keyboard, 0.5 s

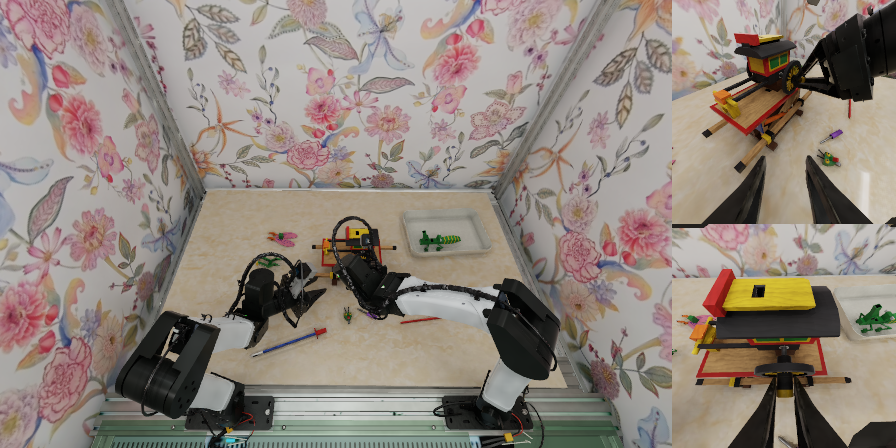R 80 747 474, 0 57 82, 100 0 -1, 16. L -45 771 423, 79 31 53, 56 0 -83, 40. Camera 876, 0 77 64, 100 -1 0

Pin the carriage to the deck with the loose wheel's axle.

R> w8 x5
